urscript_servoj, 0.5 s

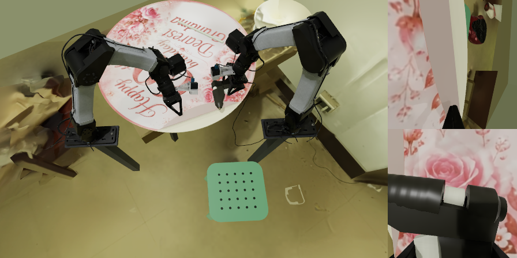R joints 36 102 56 -43 -27 -63, 193 -166 33, -25 38 -89, 96 19 -19, 69. L joints -58 118 71 -45 47 16, 77 41 41, -64 -36 -68, -68 -13 72, 0. Camera -304 -16 863, 35 0 -94, -4 -100 -2
servoj([0.6231, 1.7881, 0.9765, -0.7437, -0.4677, -1.1026]) # right
rq_move(69) # right
servoj([-1.0135, 2.0617, 1.2321, -0.7891, 0.8290, 0.2825]) # left
rq_move(255) # left

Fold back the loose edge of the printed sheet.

servoj([0.6215, 1.7837, 0.9765, -0.7411, -0.4677, -1.1025]) # right
rq_move(107) # right
